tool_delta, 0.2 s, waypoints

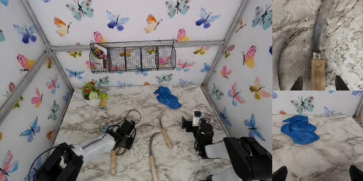R 339 743 445, -1 28 96, 100 -2 1, 93. L -61 798 321, 18 92 34, 88 1 -47, 47. Camera 831, -1 73 68, 100 1 0

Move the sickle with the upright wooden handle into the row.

R500500500 L495498513500499499501
